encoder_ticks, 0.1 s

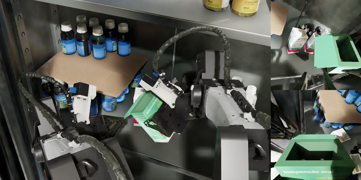R joints 21 81 61 -30 -38 -53, 300 102 172, 24 76 -61, 97 -14 21, 76. L joints 51 57 22 -7 70 6, 253 188 146, 89 -40 -22, -22 -80 56, 30. Camera -271 -94 709, 72 32 -62, 40 -92 0
2285,2975,2737,1708,1611,1448,76,2629,2697,2299,1964,2849,2116,30

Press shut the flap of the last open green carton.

2285,2975,2737,1708,1611,1448,69,2543,2741,2228,2220,2763,1975,29
